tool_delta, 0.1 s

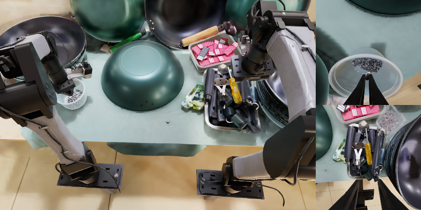R 266 503 389, 15 96 22, 99 -15 -1, 43. L -347 650 436, -1 100 0, 55 1 -84, 10. Camera 711, -1 86 50, 100 1 0

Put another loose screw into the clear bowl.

R500500500500500500501 L497505518498500500494
